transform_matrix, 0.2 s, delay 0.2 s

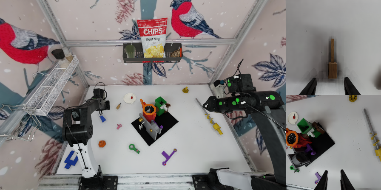R 290 -261 305, 50 21 -84, -1 -97 -25, 22. L 490 360 26, 49 6 -87, 13 -99 0, 45. Camera -51 62 798, 65 0 -76, -1 -100 -1
right matrix: 0.866 -0.011 0.500 0.290 -0.132 -0.969 0.207 -0.261 0.483 -0.245 -0.841 0.305; gripper: 0.022
left matrix: 0.862 0.131 0.490 0.490 0.114 -0.991 0.065 0.360 0.494 0.000 -0.870 0.026; gripper: 0.045

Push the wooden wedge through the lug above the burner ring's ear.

right matrix: 0.866 -0.011 0.500 0.290 -0.132 -0.969 0.207 -0.261 0.483 -0.246 -0.841 0.305; gripper: 0.023
left matrix: 0.860 0.117 0.497 0.499 0.103 -0.993 0.055 0.359 0.500 0.003 -0.866 0.017; gripper: 0.046
